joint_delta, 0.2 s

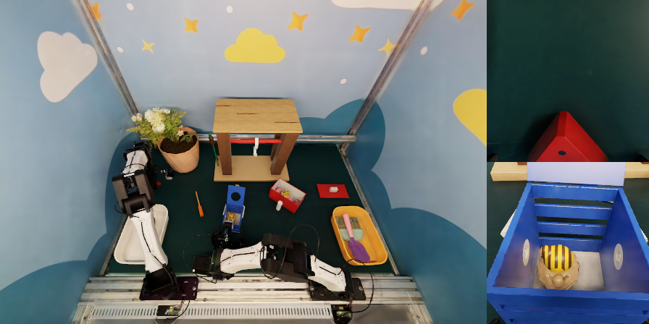R joints 84 137 90 -45 68 91, 211 89 36, 92 -14 -37, -14 -99 3, 90. L joints 22 142 121 -65 -5 95, 455 500 17, 2 12 -99, -96 -26 -5, 84. Camera -105 57 884, 64 -2 -77, 0 -100 2

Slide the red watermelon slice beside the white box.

R469467464595505428501 L503497492507500497500
